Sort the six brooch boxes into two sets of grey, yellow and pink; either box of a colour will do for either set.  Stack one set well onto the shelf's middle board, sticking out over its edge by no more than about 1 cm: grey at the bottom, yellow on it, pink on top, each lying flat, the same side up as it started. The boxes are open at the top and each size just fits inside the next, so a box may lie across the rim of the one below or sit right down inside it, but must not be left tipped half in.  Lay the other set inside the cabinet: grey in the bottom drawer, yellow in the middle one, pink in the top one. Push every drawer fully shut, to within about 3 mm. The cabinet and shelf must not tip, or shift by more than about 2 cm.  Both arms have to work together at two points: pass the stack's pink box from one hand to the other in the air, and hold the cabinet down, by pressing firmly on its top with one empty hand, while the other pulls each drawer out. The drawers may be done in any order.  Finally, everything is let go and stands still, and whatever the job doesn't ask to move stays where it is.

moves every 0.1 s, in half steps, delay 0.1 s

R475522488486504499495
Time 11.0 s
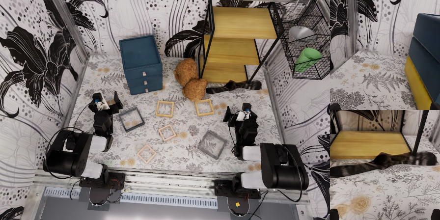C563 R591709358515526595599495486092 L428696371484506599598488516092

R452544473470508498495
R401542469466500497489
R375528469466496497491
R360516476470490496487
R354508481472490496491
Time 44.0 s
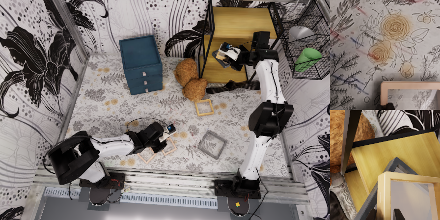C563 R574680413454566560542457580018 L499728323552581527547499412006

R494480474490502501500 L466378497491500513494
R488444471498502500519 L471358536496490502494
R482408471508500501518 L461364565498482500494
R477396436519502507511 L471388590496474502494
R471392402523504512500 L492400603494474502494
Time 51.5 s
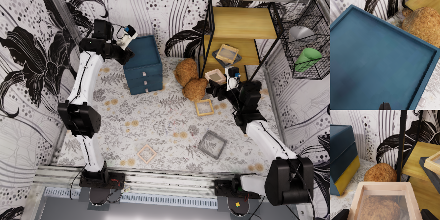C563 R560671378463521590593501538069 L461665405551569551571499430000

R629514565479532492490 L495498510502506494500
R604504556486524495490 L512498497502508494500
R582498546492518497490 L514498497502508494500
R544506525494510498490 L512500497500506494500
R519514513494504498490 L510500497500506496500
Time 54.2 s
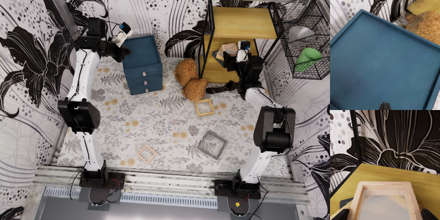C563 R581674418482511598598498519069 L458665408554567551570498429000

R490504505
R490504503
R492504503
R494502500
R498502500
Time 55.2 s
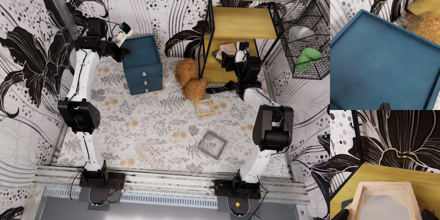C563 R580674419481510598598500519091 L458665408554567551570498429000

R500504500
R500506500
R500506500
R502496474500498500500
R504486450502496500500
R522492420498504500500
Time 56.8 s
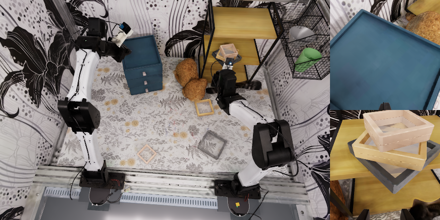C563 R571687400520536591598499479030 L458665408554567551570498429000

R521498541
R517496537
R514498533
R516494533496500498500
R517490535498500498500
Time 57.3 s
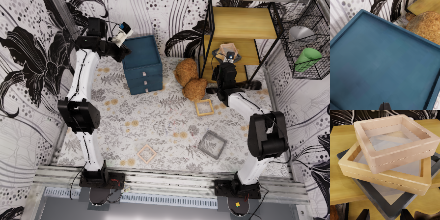C563 R574687408522535591597500477030 L458665408554567551570498429000

R514490523
R511496509
R508500499
R508500499
R508500499
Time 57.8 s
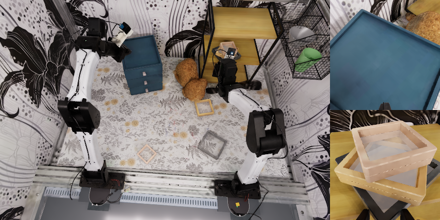C563 R575686411523534591597500476030 L458665408554567551570498429000

R508500499
R506498500
R504498500
R502496500
hold
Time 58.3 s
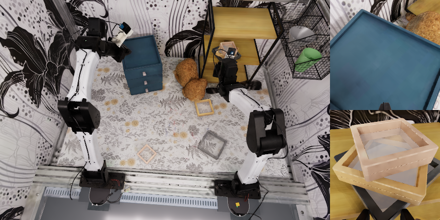C563 R575686411522536591597499477030 L458665408554567551570498429000

R502496500
R502496500
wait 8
R500492498
R498488496
R498488496
R498488496
R498488496
R498488496
R498488498
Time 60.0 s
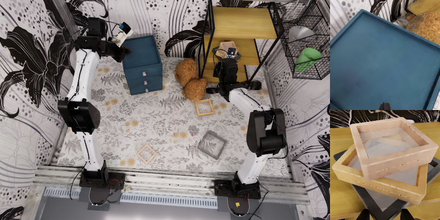C563 R575687411522537590597498477030 L458665408554567551570498429000

R500486498
R500486498
R500488498
R502492500
hold
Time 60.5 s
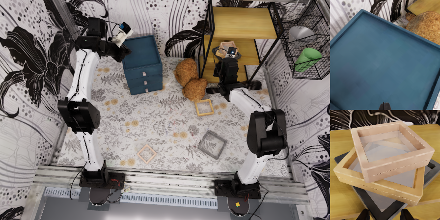C563 R576685411522536591597498477030 L458665408554567551570498429000

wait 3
R498502506
R499502512
R497504516
R499514518
R499528518
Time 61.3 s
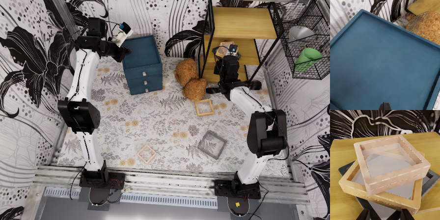C563 R575681412522533592597500477030 L458665408554567551570498429000

R499540518492500499500
R500550522490500499500
R502554522488500499500
R502552522488500499500
R504552522490500499500
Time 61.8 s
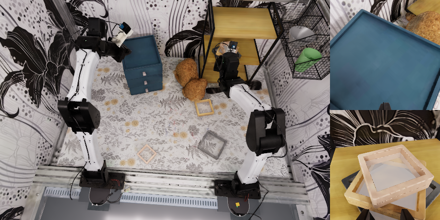C563 R575679415522532592597500477030 L458665408554567551570498429000

R506550522490500499500
R506552522490500499500
R505552518490500499500
R503550512490500499500
R501552508490498499500
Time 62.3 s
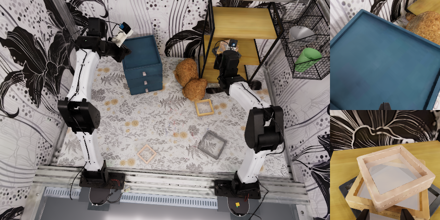C563 R576679418523531592597500476030 L458665408554567551570498429000

R501550508490498499500
R501550508490498499500
R501550508490498499500
R500544506490498499500
R498528504494498500500
R498528500492498499500
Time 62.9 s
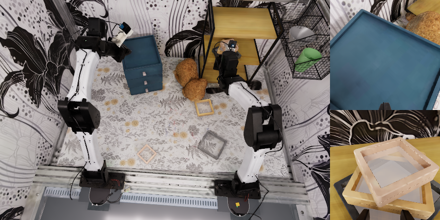C563 R576682419523533592597500476030 L458665408554567551570498429000

R500500500500500500500
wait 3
R501486488500502500500
R500474476502506502500
R491468436504508502500
R482464399506512504500
R477490383502518504500
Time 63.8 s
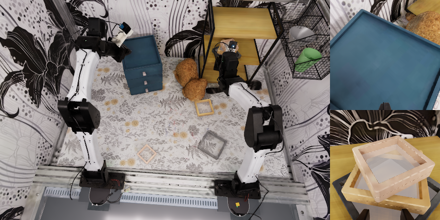C563 R576682416524533591597499475030 L458665408554567551570498429000

R472516394500522502500
R482522451498514500500
R498510498498506500500
R512482533506504502500
R520480549506504502500
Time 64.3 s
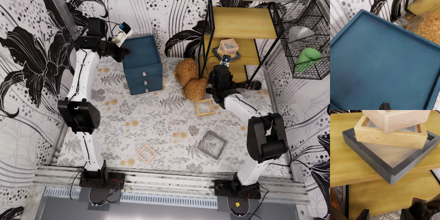C563 R571689403528539588596496471030 L458665408554567551570498429000

R518472547508504501500
R515462541510504503500
R506458526510502501500
R501462512510500501500
R498470504508500501500
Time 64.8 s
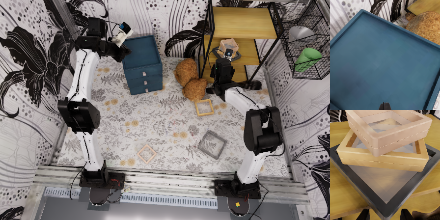C563 R575688411531538587595497468030 L458665408554567551570498429000

R496474502506500502500
R496474502506500502500
R496474502508500501500
R496474502508500501500
R498474502508500501500
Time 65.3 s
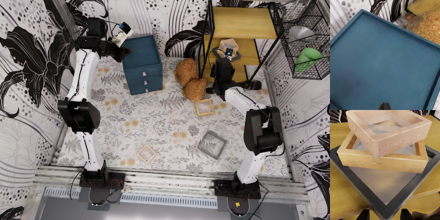C563 R575688411531538587595497468030 L458665408554567551570498429000

R498474502508500501500
R500476502508500501500
R500478502506500502500
R500480500
R500484500
R500486498
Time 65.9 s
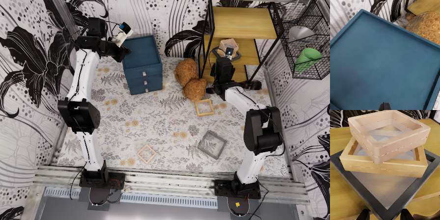C563 R574687411531537588595498468030 L458665408554567551570498429000

R502488498
R500490498
R500494498
hold
R500504500
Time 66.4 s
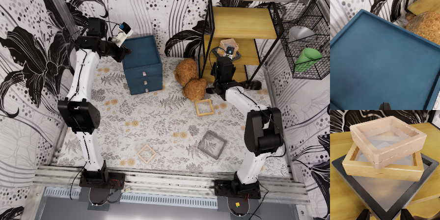C563 R575685411530535588595499468030 L458665408554567551570498429000

R500504500
R500504500
R500504500
R500504500
hold
R500504500
R502504506
R503504512
R503506514
R503514516
R505528518494500498500
R505536518492500499500
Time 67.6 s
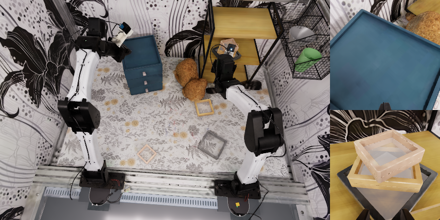C563 R575680413530532590595501468030 L458665408554567551570498429000

R505544520490500497500
R504550522488500497500
R503552520488500497500
R503550520488500497500
R505550520488498497500
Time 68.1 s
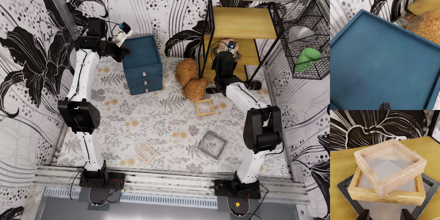C563 R575679416531531590595502467030 L458665408554567551570498429000

R505550520488498497500
R505552514486498497500
R503552508486500497500
R500552506486500497500
R500552504488500497500
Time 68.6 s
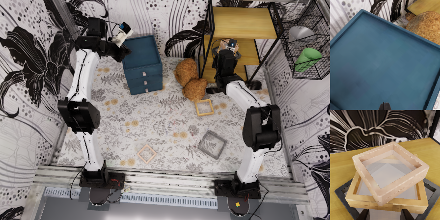C563 R576679418530531590595502467030 L458665408554567551570498429000

R500552504488500497500
R500548502488498497500
R500532500492498497500
R500530498492500499500
R502530498492500499500
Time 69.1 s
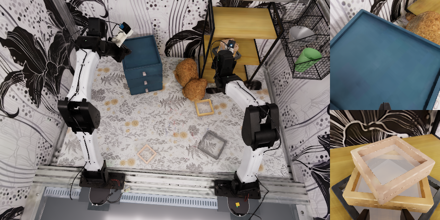C563 R576682419531532590595500468030 L458665408554567551570498429000

R500500500500500500500
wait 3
R501486488500504500500
R502472474502506502500
R485466437504504502500
R476460397508504501500
R469488386502496502500
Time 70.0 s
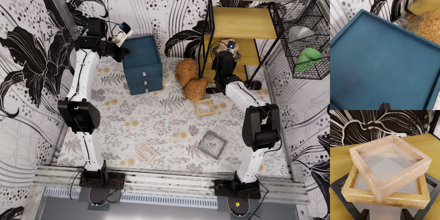C563 R576682415531533589594500467030 L458665408554567551570498429000

R469516402500488500500
R491506463502492502500
R507484508508494503500
R511452541514498505500
R516452555514500503500
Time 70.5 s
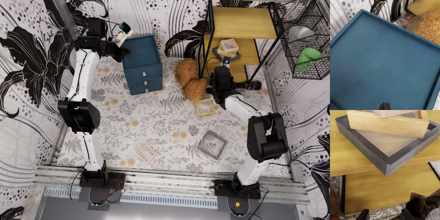C563 R572693402527542586596495472030 L458665408554567551570498429000

R514448553516502503500
R511444545516502503500
R506444530516502503500
R501444518516500501500
R499450508514500501500
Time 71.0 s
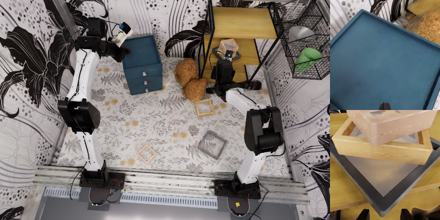C563 R575691410528541587596496471030 L458665408554567551570498429000

R499452508514500501500
R498452506514500501500
R499452508514500501500
R498454506514500501500
R498456506514500503500
R500462504510500501500
R500468502508500501500
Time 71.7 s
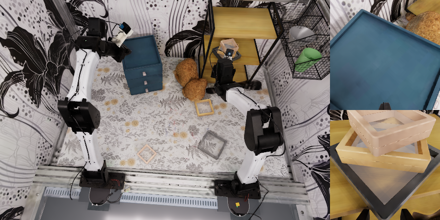C563 R575689411528538588596497471030 L458665408554567551570498429000

R500472500506500502500
R500480498
R500486496
R500494498
hold
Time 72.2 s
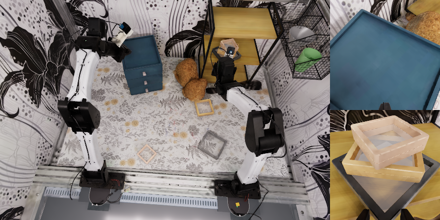C563 R575685411528535589596499471030 L458665408554567551570498429000

R500506500
R500506500
R500506500
R500506500
R500506500
R500506500
R500506500
R500506500
R500506500
R500506500
R502506504
R505506510
R505506514
R505510518
R505520520
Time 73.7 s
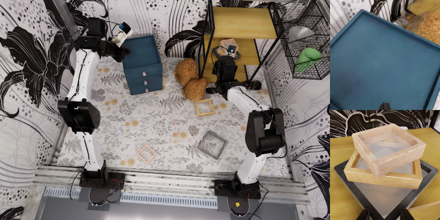C563 R575681412528533590596500471030 L458665408554567551570498429000

R503530518494500498500
R503538520492500499500
R503540520490500499500
R503536520492500499500
R503534520492500499500
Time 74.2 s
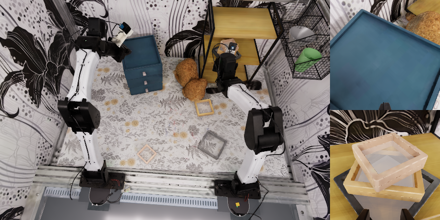C563 R576681416528532590596501471030 L458665408554567551570498429000

R503536520492500499500
R503536518492500497500
R503538512490500497500
R503538508490500497500
R500536506490500497500
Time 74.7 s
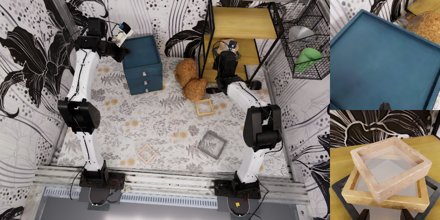C563 R576681418528532590596501470030 L458665408554567551570498429000

R502536506492500497500
R502538504492500497500
R502534504492500499500
R502532500492500499500
R502532500492500499500
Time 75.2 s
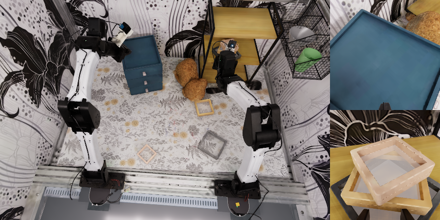C563 R576682419528532590596500470030 L458665408554567551570498429000

R500500500500500500500
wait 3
R501488488500504500500
R500474476502506502500
R489468437504506502500
R478462397506508504500
R471490384502506502500
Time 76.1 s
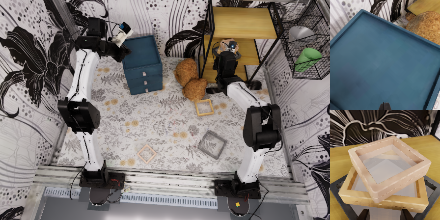C563 R576682413529533590595500469030 L458665408554567551570498429000

R468516396498504502500
R485516455498500502500
R502498502502500502500
R513466537510500503500
R514466551510500503500
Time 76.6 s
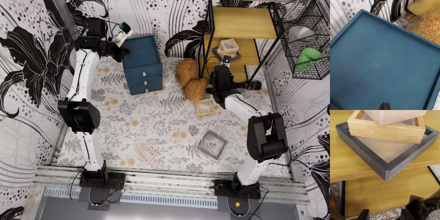C563 R572691402529541587596495471030 L458665408554567551570498429000

R516460549512502503500
R513452543514502503500
R506448528514502503500
R501450518514500501500
R497458508512500501500
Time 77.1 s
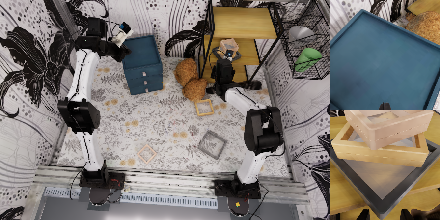C563 R575690410530540587595497469030 L458665408554567551570498429000

R496462506510500501500
R496462506510500501500
R496462506512500501500
R496464504510500501500
R498470502510500501500
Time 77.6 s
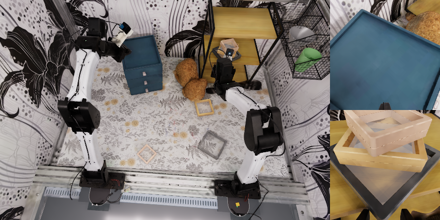C563 R575689411530539587595497469030 L458665408554567551570498429000

R500472502508500501500
R500472502508500501500
R500476500506500502500
R500478500
R500482498
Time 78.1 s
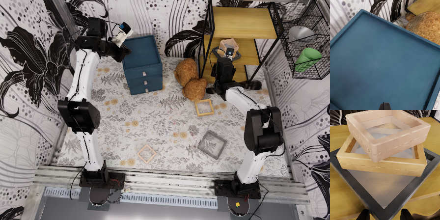C563 R575688411530537588595498469030 L458665408554567551570498429000

R500482498
R500486498
R500494500
hold
R500506500
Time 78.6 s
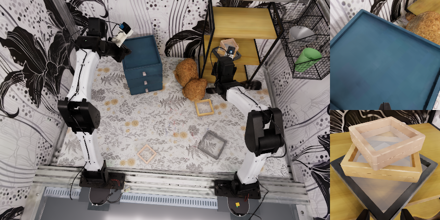C563 R575685411530535589595499469030 L458665408554567551570498429000

R500506500
R500506500
R500506500
R500506500
R500506500
R500506500
R500506500
R502506506
R503506512
R503508514
R505516516
R505530518494500498500
R505536518492500499500
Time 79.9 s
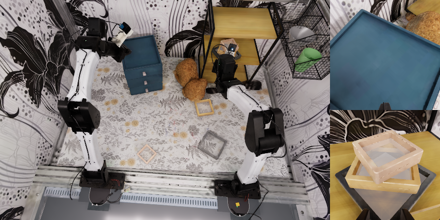C563 R575680413529532590595501469030 L458665408554567551570498429000

R503542520490498497500
R503544520490498497500
R503542518490498497500
R505542518490498497500
R503542520490498497500
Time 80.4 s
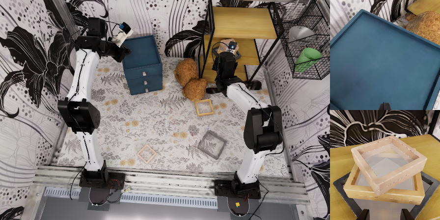C563 R576680416529532590595501469030 L458665408554567551570498429000

R503540520490500497500
R503542514490500497500
R502544506488500497500
R502544504488500497500
R502542504490500497500
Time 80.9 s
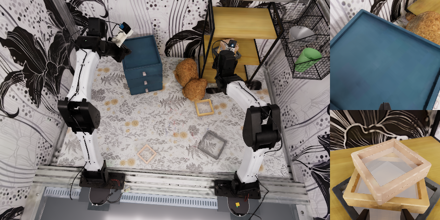C563 R576680418529532590595501469030 L458665408554567551570498429000

R502542504490500499500
R502538502492500499500
R502532500492500499500
R502532498492500499500
R500500500500500500500
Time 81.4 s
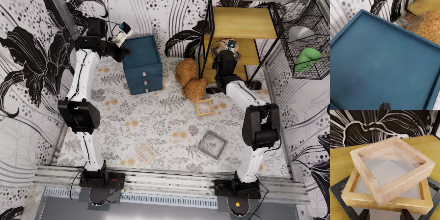C563 R576682419530532590595500469030 L458665408554567551570498429000

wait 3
R499496492498500498500
R497492484494500496500
R496490478492498495514
R496488472489496491514
R498484468491496491526
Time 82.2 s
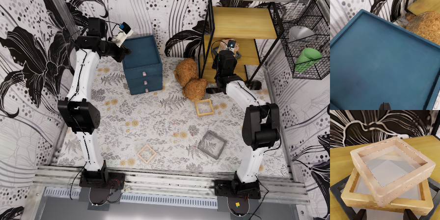C563 R576682419530533590595499469043 L458665408554567551570498429000

R497482466491494489519
R500486468495494492519
R498490472500496494510
R498498478502496496505
R495486488510498499500
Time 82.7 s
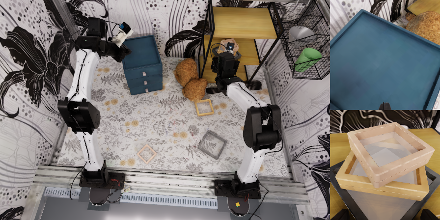C563 R577686415530537588595492471071 L458665408554567551570498429000

R497492488508498499500
R497510486502498500500
R499510486
R497510484
R495510484
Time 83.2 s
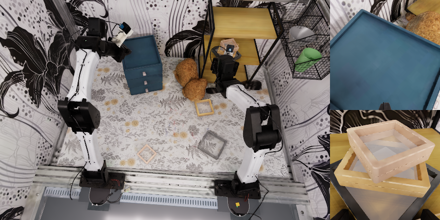C563 R577686416529534589595494471071 L458665408554567551570498429000

R495508484
R497510484
R497510484
R499510484494498498500
R499508486494500498500
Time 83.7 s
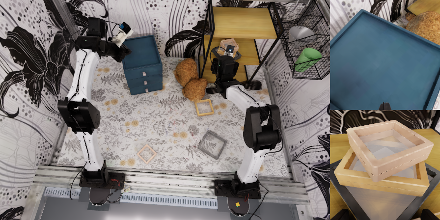C563 R577686415529533590595494471071 L458665408554567551570498429000

R499508490494500498500
R500508494
R498508494
R498508494
R498508496
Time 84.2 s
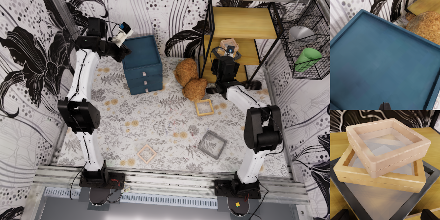C563 R577686414530534589595494471071 L458665408554567551570498429000

R498508498
R498508498
R498506498
R498506504
R501504510
R501504516
R503504520
R504506526
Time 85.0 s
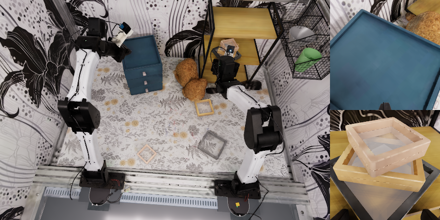C563 R577686414530535589595493471071 L458665408554567551570498429000

R506506530
R506506534
R509504535504500502500
R509506535
R509504535
